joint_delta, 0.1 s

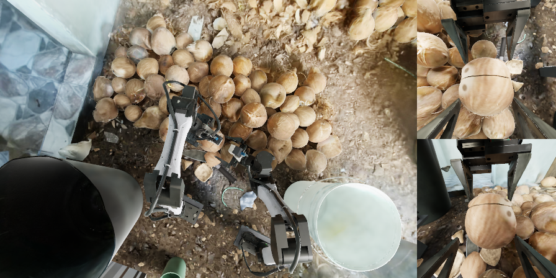R joints 31 119 52 46 -54 -15, 324 146 222, 5 98 -20, 100 -6 -3, 91. L joints 16 113 96 -85 26 116, 336 231 261, -5 -47 -88, -99 12 0, 82. Camera 257 184 1045, 9 4 -100, 44 -90 0

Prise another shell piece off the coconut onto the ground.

R507506521513514515501 L498500500499514506484
